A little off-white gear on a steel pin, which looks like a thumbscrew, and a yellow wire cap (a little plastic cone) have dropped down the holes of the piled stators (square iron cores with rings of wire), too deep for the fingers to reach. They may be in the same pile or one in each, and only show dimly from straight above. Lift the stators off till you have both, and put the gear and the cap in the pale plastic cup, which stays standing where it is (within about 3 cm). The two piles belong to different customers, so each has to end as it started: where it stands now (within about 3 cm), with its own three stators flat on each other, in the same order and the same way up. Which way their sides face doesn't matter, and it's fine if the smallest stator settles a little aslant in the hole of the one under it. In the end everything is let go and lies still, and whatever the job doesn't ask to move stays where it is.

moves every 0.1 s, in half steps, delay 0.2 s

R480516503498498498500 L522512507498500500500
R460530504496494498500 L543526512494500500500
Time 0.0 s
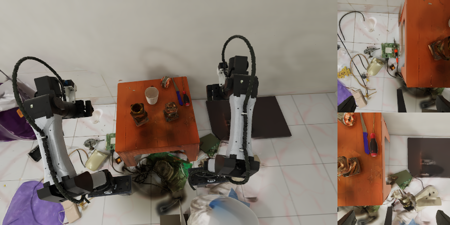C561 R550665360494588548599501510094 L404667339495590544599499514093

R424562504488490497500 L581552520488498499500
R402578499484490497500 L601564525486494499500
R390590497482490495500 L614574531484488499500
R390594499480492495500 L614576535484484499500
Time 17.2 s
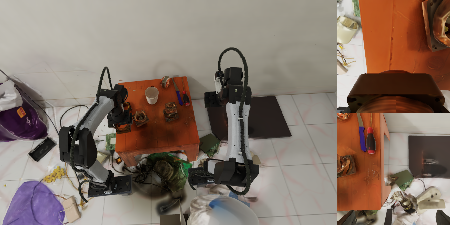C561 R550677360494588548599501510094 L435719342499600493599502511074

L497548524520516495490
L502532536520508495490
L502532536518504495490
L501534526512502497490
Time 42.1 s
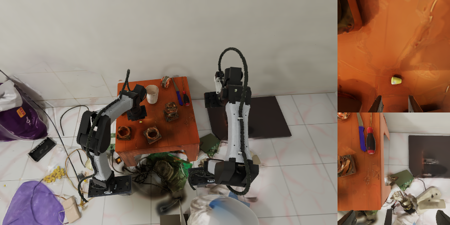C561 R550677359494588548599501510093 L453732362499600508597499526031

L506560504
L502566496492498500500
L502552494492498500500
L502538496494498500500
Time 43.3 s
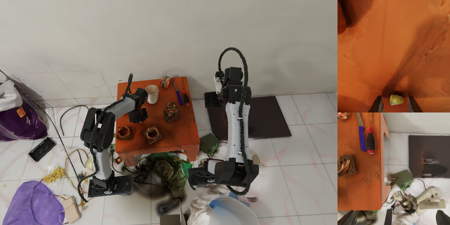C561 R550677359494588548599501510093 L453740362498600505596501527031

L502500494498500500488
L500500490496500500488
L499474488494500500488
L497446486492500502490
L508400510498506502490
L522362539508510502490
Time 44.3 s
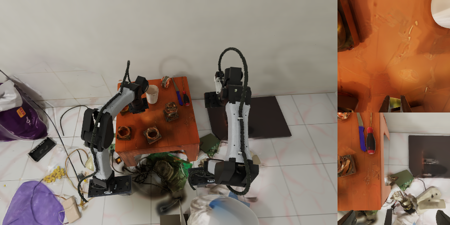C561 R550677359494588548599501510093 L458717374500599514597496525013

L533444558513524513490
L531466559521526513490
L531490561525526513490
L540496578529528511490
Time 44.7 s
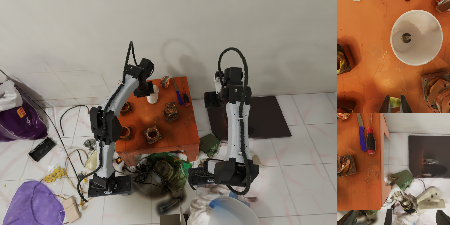C561 R550677359494588548599501510093 L465705386500597524599496515013

L535514570521522511490
L527524553508516510490
L515516527502510508490
L507500512502506506490
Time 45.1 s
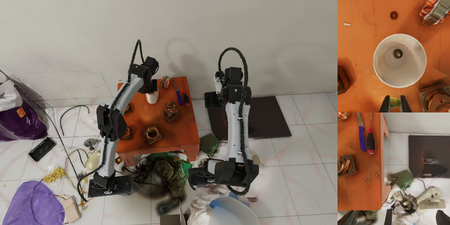C561 R550677359494588548599501510093 L469709395499595530600499505013

L502488500502506506490
L502480502506506506490
L504480502506506504490
L504480504506504504490
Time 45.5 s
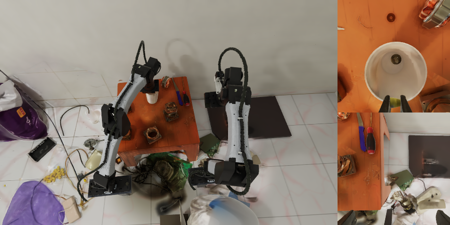C561 R550677359494588548599501510093 L470712397498596529600500504013

L504482502506504502490
L504484502
L502490500
L500490502
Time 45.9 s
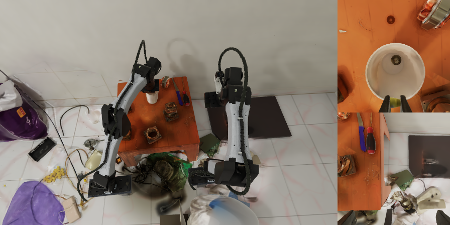C561 R550677359494588548599501510093 L470711397497595530600502502013

L500490502
L500490502
L500490502
L500492500
L500492502
L500492500
L500494500
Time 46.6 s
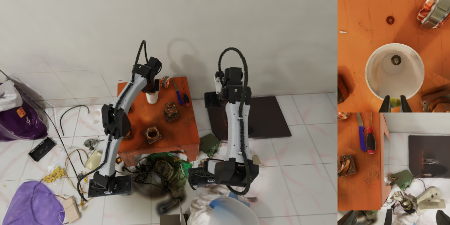C561 R550677359494588548599501510093 L470711397497595531600502502013

hold
hold
hold
hold
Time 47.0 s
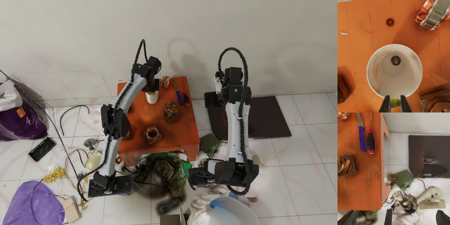C561 R550677359494588548599501510093 L470709397498595532600502502013

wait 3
L501494512500502492490
L499488526501504482490
L501496530501508476490
L495516528497508474490
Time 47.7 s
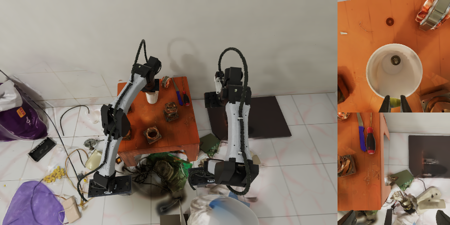C561 R550677359494588548599501510093 L471708398501594533600499501013

L495530518493506482490
L502526510493506488490
L512518505496506492490
L510518506496504494490
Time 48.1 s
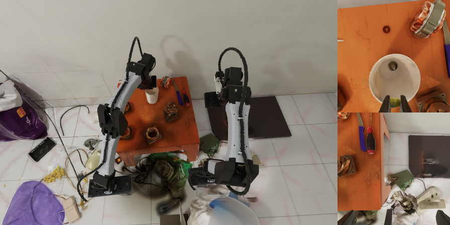C561 R550677359494588548599501510093 L469708401509594533600491500013

L508518506
L508518506
L506518506
L504518504
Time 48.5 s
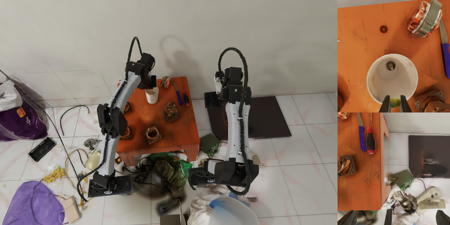C561 R550677359494588548599501510093 L470707401511594533599488499013

L502518502
L500512500
L498502500
hold
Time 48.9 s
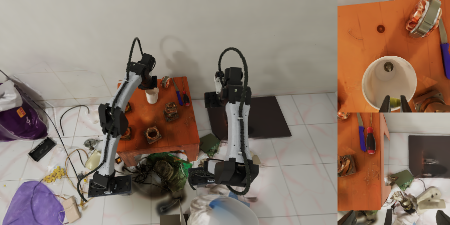C561 R550677359494588548599501510093 L471710401512594531599488498013

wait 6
L498520508
L497540516
L499564520494500504490
L499586520486500507490
L503584520488500507490
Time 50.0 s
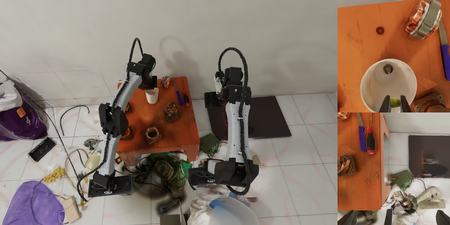C561 R550677359494588548599501510093 L471712403512594532599488498013

L501568512490500504490
L496536498494498502490
L496512498
L496506498
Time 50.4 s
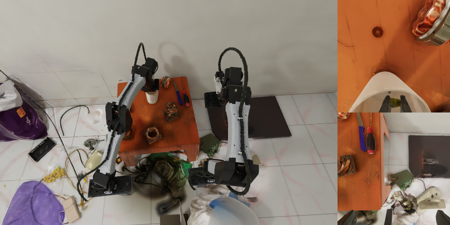C561 R550677359494588548599501510093 L472723406511596527599489498013

L496504496
L498498498
L496496498
L498490500500500500514
